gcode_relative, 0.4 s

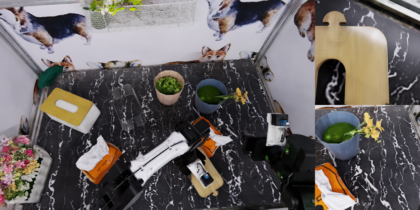R 265 -327 238, 81 -6 -59, -7 -100 0, 89. L 184 -130 55, -50 -23 -83, -44 90 2, 38. Camera 79 5 843, 47 -2 -88, -8 -100 -2

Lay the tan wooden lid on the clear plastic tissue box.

T1 G91 G1 X0.0 Y0.0 Z0.0 A0.0 B0.0 C0.0 S89.5
T2 G91 G1 X-1.2 Y-0.5 Z-0.1 A0.0 B0.0 C0.1 S0.0
